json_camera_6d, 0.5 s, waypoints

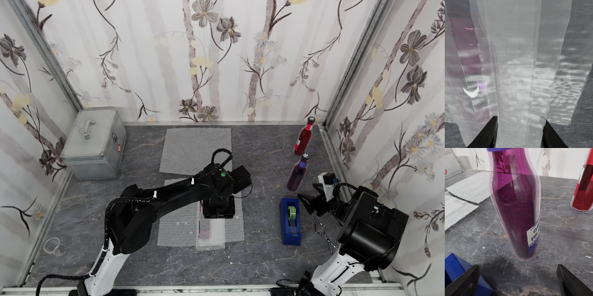R 317 160 928, -58 -35 73, 81 -35 48, 83. L -13 235 871, -2 63 78, 100 -1 4, 45. Camera 891, 1 -63 -78
{"right": {"position": [0.317, 0.160, 0.928], "rotation": [-0.090, -0.869, -0.486, 0.807, -0.349, 0.476], "gripper": 0.083}, "left": {"position": [-0.013, 0.235, 0.871], "rotation": [-0.033, -0.779, 0.627, 0.999, -0.011, 0.038], "gripper": 0.045}}

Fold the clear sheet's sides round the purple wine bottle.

{"right": {"position": [0.321, 0.132, 0.915], "rotation": [-0.092, -0.735, -0.672, 0.750, -0.495, 0.439], "gripper": 0.084}, "left": {"position": [-0.003, 0.225, 0.857], "rotation": [-0.036, -0.772, 0.634, 0.999, -0.021, 0.031], "gripper": 0.046}}
